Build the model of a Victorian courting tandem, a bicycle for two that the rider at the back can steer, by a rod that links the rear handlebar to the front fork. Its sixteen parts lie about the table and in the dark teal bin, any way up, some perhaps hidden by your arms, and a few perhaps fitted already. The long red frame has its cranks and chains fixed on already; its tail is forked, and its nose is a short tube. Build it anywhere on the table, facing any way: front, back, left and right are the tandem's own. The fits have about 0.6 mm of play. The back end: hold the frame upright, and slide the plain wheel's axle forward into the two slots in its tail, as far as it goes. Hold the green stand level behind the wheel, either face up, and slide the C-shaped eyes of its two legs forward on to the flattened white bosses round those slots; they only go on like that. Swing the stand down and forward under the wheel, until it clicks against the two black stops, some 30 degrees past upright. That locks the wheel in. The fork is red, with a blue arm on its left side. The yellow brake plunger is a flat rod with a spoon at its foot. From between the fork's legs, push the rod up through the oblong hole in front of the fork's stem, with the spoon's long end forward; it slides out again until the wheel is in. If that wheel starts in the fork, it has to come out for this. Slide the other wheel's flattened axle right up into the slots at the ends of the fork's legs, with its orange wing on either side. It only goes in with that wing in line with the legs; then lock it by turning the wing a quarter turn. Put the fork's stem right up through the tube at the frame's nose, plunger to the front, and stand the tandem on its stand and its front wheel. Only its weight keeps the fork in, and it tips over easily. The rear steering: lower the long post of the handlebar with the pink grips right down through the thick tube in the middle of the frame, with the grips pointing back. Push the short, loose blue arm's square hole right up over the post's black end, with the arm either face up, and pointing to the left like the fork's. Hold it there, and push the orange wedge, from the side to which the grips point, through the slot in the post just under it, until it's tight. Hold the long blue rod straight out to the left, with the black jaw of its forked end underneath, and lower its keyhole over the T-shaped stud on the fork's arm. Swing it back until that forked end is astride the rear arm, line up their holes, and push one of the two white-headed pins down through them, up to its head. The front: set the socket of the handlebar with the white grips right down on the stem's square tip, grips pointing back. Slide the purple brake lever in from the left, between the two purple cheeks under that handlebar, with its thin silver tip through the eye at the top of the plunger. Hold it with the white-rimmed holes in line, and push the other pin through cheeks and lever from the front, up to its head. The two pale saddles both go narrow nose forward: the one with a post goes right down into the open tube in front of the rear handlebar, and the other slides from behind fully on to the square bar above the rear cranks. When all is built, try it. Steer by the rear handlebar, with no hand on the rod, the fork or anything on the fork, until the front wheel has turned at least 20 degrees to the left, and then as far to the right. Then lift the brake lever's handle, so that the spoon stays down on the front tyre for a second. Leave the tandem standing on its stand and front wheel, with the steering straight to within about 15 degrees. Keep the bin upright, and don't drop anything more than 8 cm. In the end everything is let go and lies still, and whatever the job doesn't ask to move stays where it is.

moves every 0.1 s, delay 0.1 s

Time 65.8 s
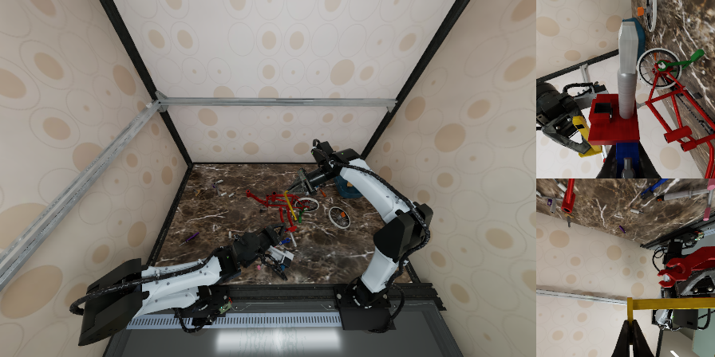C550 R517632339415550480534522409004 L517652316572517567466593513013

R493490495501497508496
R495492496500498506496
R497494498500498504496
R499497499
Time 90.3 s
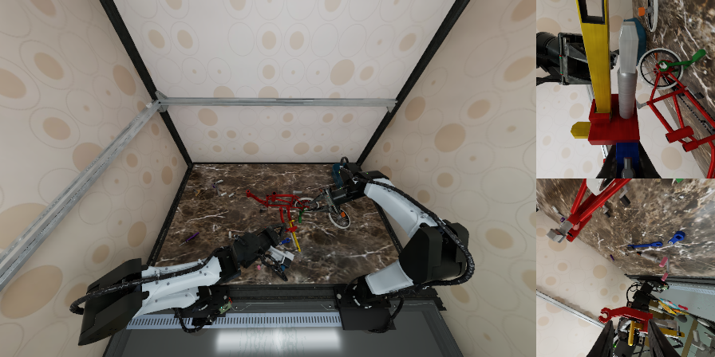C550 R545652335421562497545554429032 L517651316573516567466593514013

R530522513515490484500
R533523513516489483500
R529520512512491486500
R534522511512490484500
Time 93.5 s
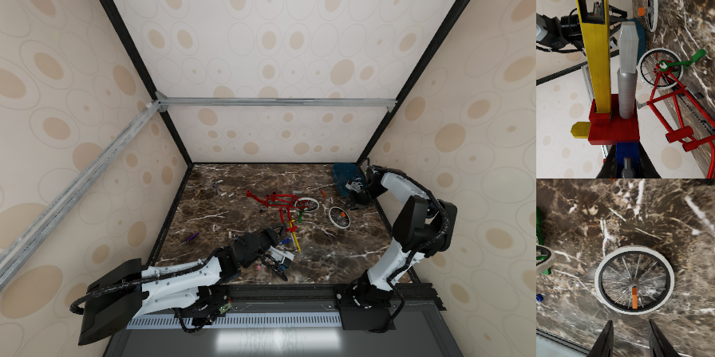C550 R597679349469595501595531505032 L517651316573516567466593514013

R504509492497500496500
R504509492497500496500
R503508493497500497500
R503503496498500497500
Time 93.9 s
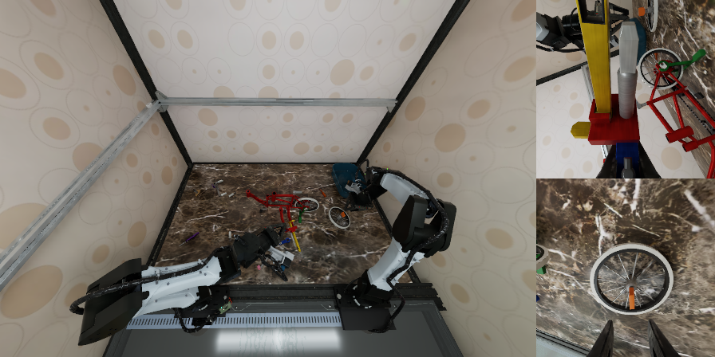C550 R597681348471596499596529504032 L517651316573516567466593514013

R501501499
hold
hold
hold
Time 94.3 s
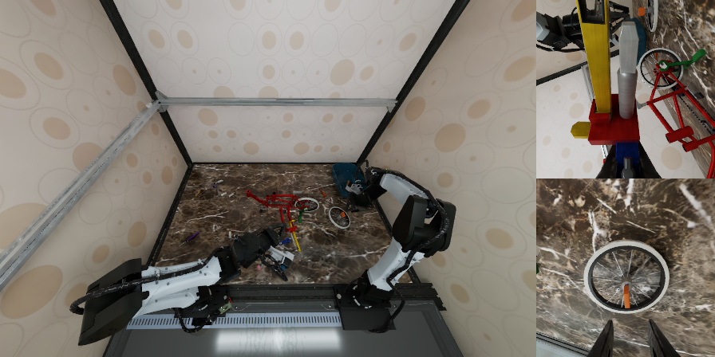C550 R598681347473596498596527504032 L517651316573516567466593514013

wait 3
R497506499
R495513499
R494517500
R494516502
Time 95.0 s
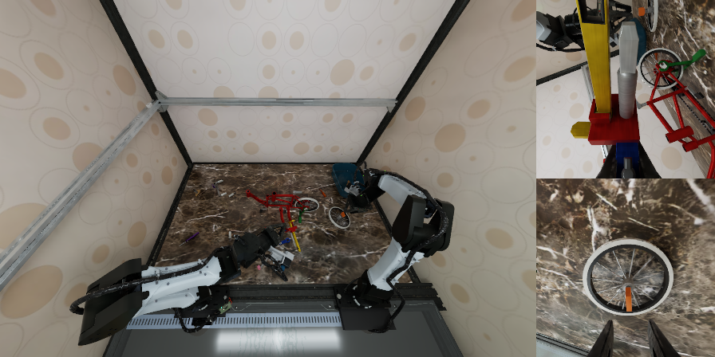C550 R596684346473596497596528504032 L517651316573516567466593514013

R496513504
R497511504
R498510504
R498509504
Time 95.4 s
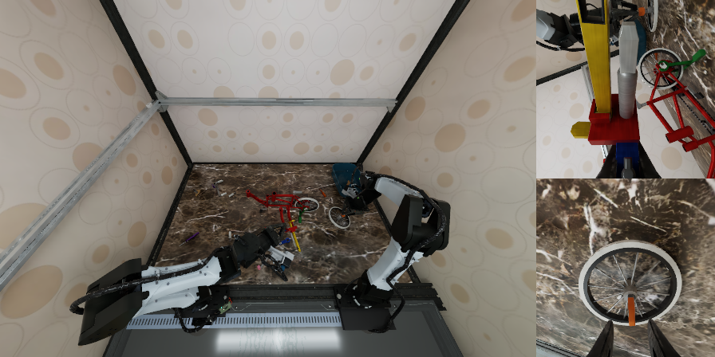C550 R595687346473596497596527504032 L517651316573516567466593514013

R498509503
R497509502
R497510501
R498507502
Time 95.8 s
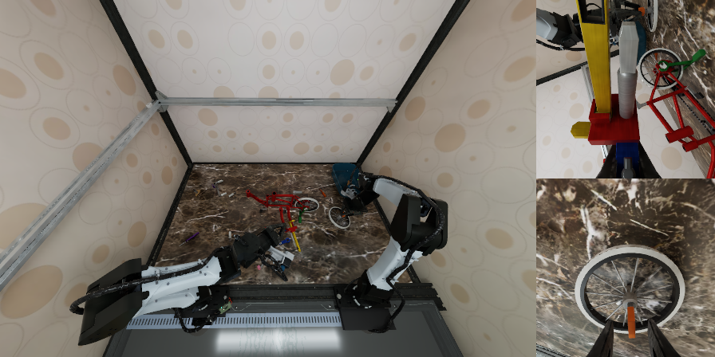C550 R595690346473596498596527504032 L517651316573517567466593514013

R499505502
R500502502
R500502502
R499501501
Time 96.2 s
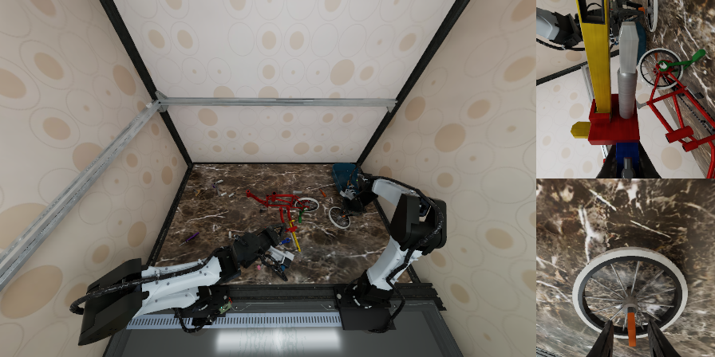C550 R594691347473596498596527504032 L517651316573517567466593514013

hold
R499501500500500501468
R499501500500500501468
R499501500500500501487
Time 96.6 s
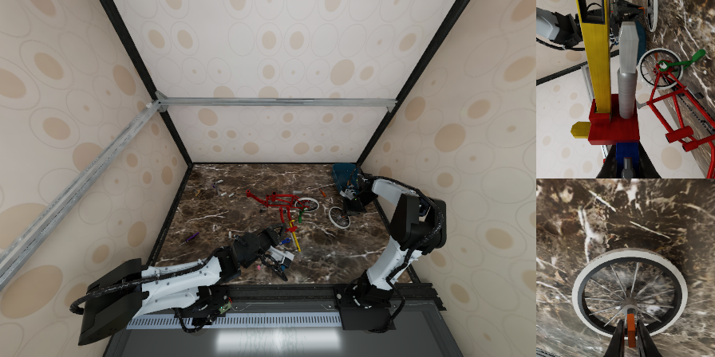C550 R594691347473596498596527504005 L517651316573517567466593514013

R499501500500500501495
R499501500500500501495
R499501500500500501495
R499496500
R500491500
R500485500
R500478500
R500473502
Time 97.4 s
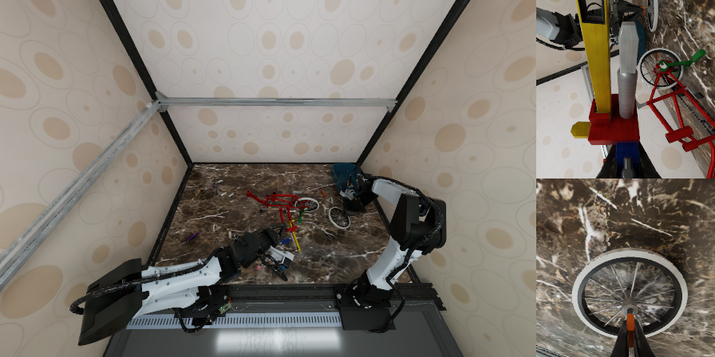C550 R594691346473596497596528504006 L517651316573517567466593514013

R501469503
R501473502
R500478501
R500482501
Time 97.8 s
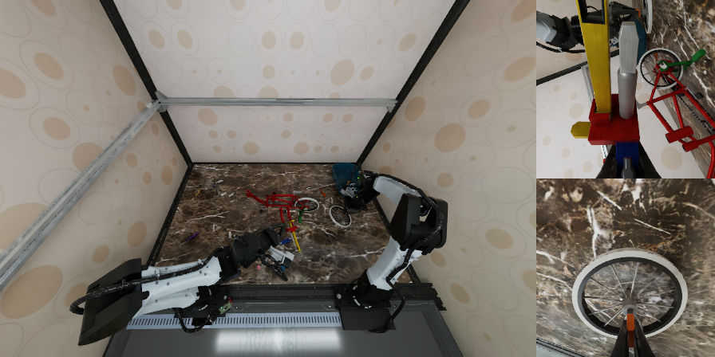C550 R594687346472596496596528503006 L517651316573517567466593514013

R500483502
R501483503503500500495
R501483504503500500495
R501484504504500500495
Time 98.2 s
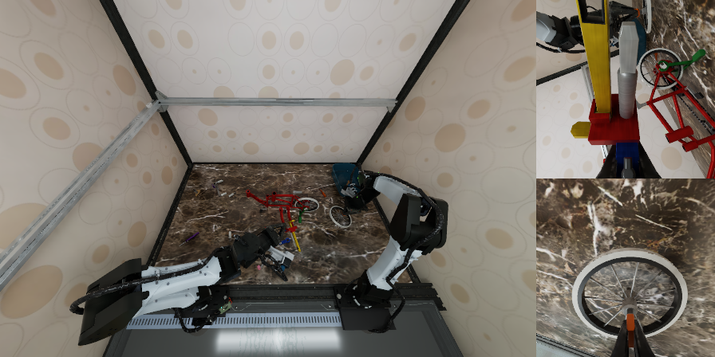C550 R594686346472596495596528503006 L517651316573517567466593514013

R500488502503500500495
R500493500
R500497500
hold
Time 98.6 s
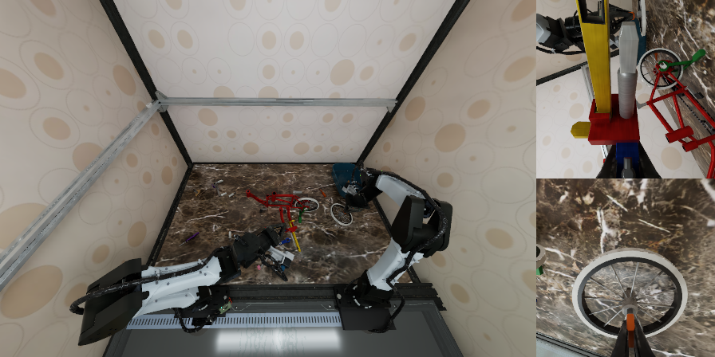C550 R594682347472596497596528504006 L517651316573517567466593514013

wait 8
R499502507503498501495 L507496507499502499490
R498502514506496501495 L514491513499504498490
R496502522509494502495 L523485522498507496490
R494502527511493503495 L530484525498510495490
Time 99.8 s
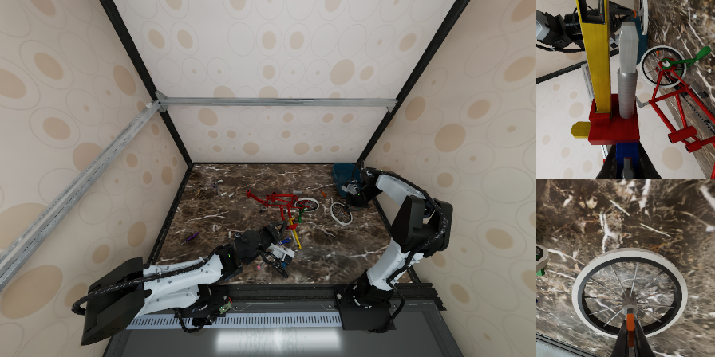C550 R594681349471596501596529507006 L519649320573516567467593514013

R495504523509494502495 L526488518498511496490
R493507523508493503495 L526488518499512495490
R492508525509492503495 L526485521500514494490
R491507528510491503495 L528483529500515493490
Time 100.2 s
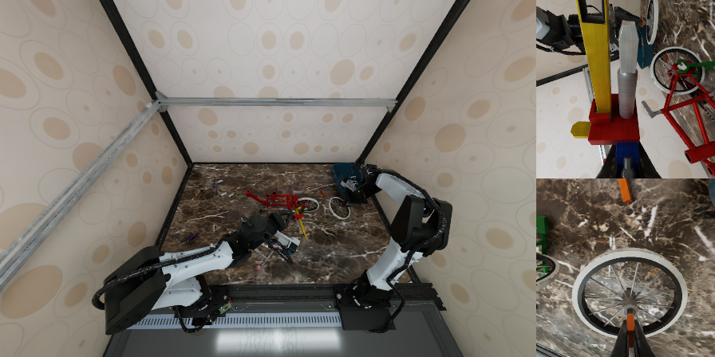C550 R593681355469595508594530515006 L525646329577517561469594513013

R490505531512491503495 L526482533501515492490
R489504533514490503495 L523482533501516491490
R489503535515490503495 L521484532501517491490
R491504528511492503495 L517488520501515493490
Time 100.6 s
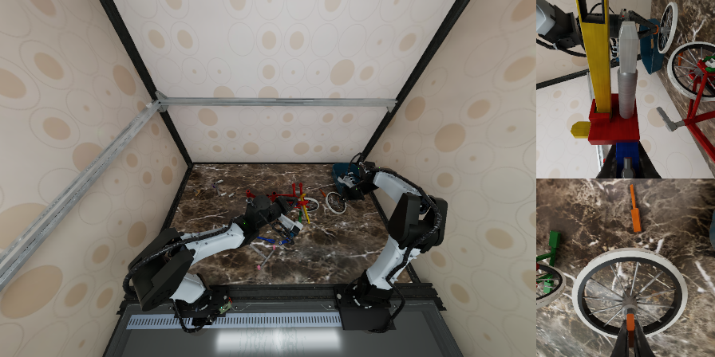C550 R590680363466592517592529526006 L531643343583513554476596514013

R490503529512492502495 L513491520502515494490
R490502530513491502495 L509493523502516494490
R488501533515490503495 L508495533503517494490
R490502528512491502495 L504497526502513495490
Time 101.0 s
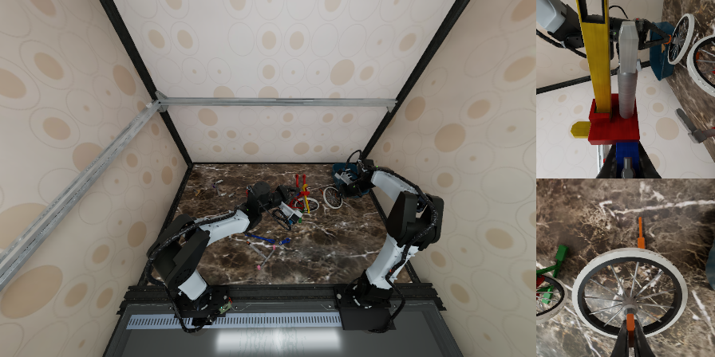C550 R588680370463590524589527536006 L533641354588508546482597517013

R490501528512491502495 L501501522502514496490
R489500530513491502495 L498503521502515496490
R487499533515490502495 L496505529503517496490
R489500527513492502495 L494507523502513497490
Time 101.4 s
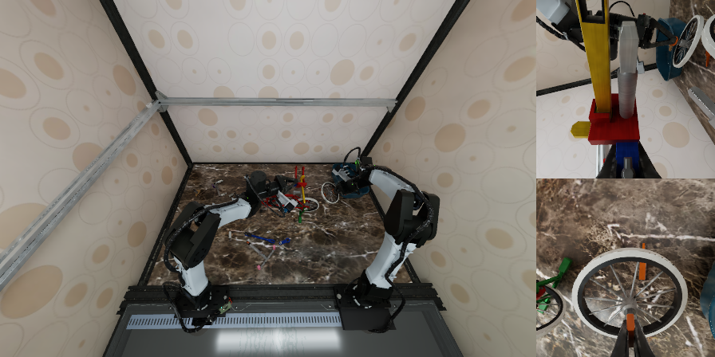C550 R586679376460587529586525544006 L532641363592504539487597520013

R488499529514491502495 L490510520501513498490
R488497531516490502495 L488512517501514498490
R487496534517489502495 L488513520502515498490
R484493538520487502495 L480519524501514499490
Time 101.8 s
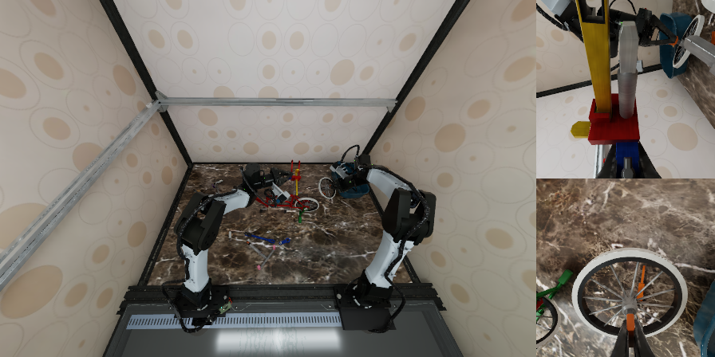C550 R583677383456582537581519555006 L527642374595500530492597525013

R481490541523486502495 L476523523500514500490
R484492533519489502495 L484519511499512500490
R483490534520488501495 L487519506499511500490
R482488536522487501495 L488519504498511501490
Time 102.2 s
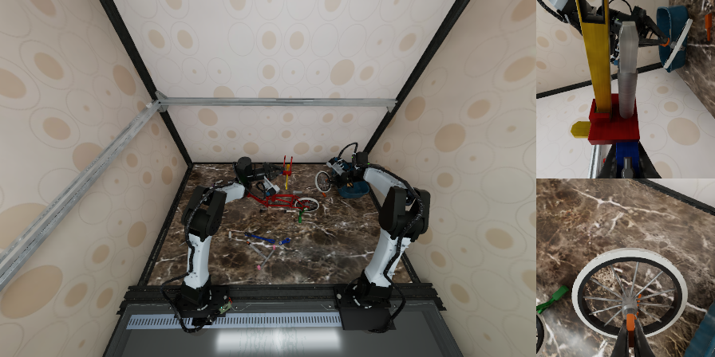C550 R579675391451575544575511566006 L519645382597498524495596527013

R480484540525485501495 L493517502498509501490
R478483540527484501495 L495517501497506501490
R477481539528483501495 L497516498496504501490
R477480537528484500495 L500516497496504501490
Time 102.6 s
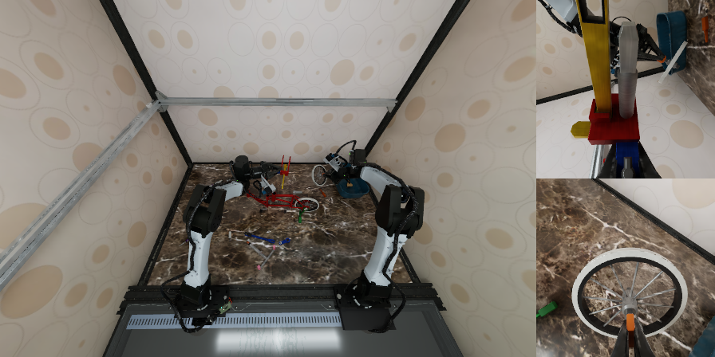C550 R575671399445567550566499575006 L517645383598497518497595530013

R482484529522488500495 L500517498495503501490
R483484525521489500495 L500517499495503502490
R484485523520489500495 L500516500495502502490
R485486523520490500495 L499511500496501501490
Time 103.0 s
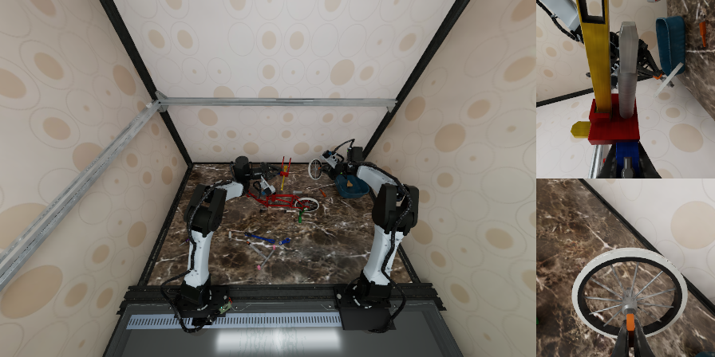C550 R570667406438557555556483581006 L518648382599498516498596528013

R488490520516492501495 L499505501
R488491517515493501495 L499503501
R489491516514493501495 L499502501
R489490516514494500495 L500502501
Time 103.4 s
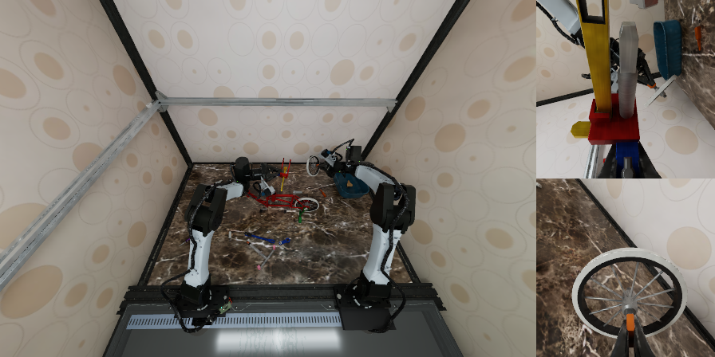C550 R568665409435551556551475582006 L517649382599498515497596527013

R489490515514494500495
R489491515513494500495
R489491515513494500495
R491493513511495501495
